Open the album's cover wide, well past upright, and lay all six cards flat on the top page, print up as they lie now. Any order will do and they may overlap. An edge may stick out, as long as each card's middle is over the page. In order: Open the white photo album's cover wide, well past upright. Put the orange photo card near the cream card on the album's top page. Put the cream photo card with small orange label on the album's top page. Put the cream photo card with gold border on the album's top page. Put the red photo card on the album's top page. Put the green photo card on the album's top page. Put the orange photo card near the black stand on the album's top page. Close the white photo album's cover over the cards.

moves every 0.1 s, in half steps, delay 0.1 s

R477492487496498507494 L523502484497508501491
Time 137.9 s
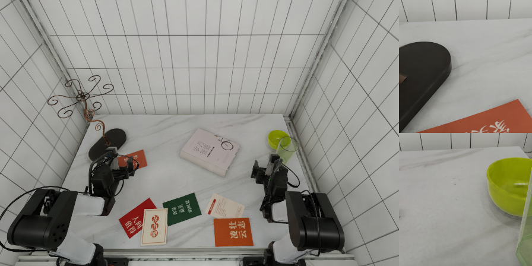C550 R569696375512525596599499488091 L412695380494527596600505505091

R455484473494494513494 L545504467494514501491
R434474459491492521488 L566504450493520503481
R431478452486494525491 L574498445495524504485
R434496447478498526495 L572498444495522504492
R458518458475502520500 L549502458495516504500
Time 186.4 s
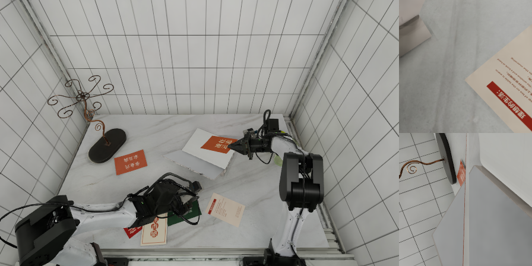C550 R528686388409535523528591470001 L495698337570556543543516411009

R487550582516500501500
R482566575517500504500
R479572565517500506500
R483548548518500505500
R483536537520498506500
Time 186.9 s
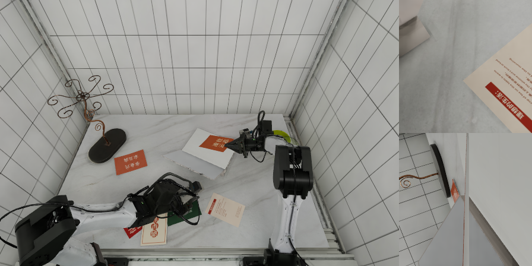C550 R526698399409534524527592471001 L496698337571556543542515411009

R486532529520498506500
R486538522512498500514
R486542515503498495506
R488532511494498484508
R491522513489498473500
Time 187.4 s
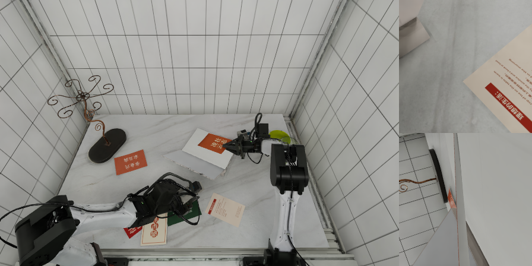C550 R524704401409533524526593473007 L496698337571556543542515411009

R501518510484498463513
R509524497475498458509
R526532474468498453509
R541536460464498453505
R534538462472498463500
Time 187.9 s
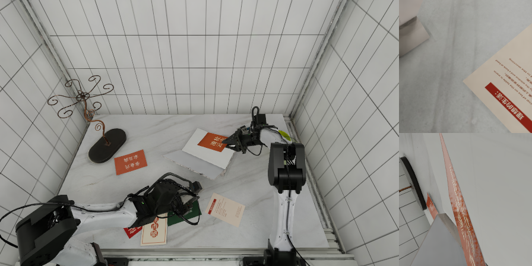C550 R525701402417552519543582463022 L496698337571556543542515411009

R533524467476498468500
R531514475481498474500
R530500484486498474500
R525498488491498477500
R524502489491498480500
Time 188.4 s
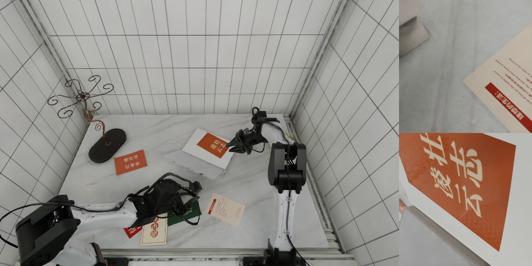C550 R529701396426567509556568453024 L496698337571556543542515411009

R519506493495498485500
R517500499499498487500
R517498504500498488500
R517494506500498488500
R517494506500498488500
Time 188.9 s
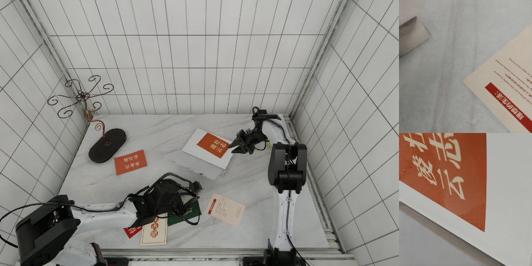C550 R531699394430572504560561449024 L496698337571556543542515411009

R516500505500498488500
R514508504501498491500
R512512508502500494500
R511512509503500495500
R508512513504500493500
